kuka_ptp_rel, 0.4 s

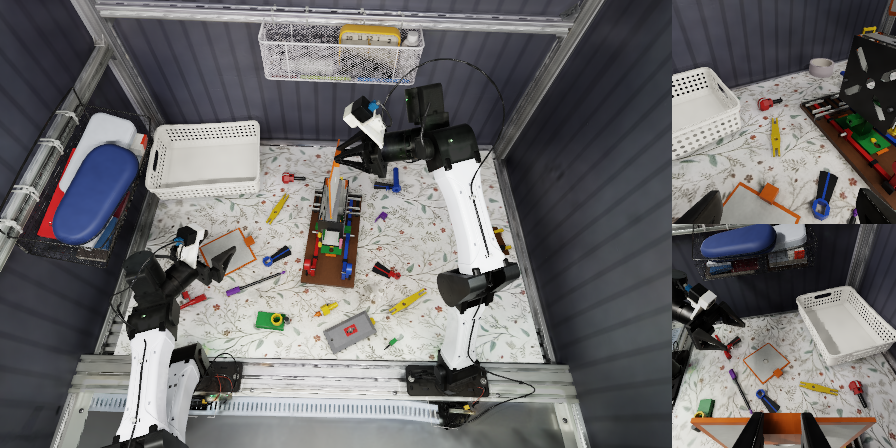R joints 18 116 143 -71 -56 -35, 380 -29 405, 11 92 -38, 99 -15 -6, 23. L joints 17 40 23 -6 44 17, 273 261 200, 83 -49 -25, -51 -86 1, 82. Camera -100 -15 981, 48 -1 -88, 2 -100 2

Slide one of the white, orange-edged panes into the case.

R: PTP_REL {A1 0.93, A2 -1.73, A3 -5.85, A4 5.28, A5 0.17, A6 0.42}
R: GRIP(0.0)
L: GRIP(82.0)
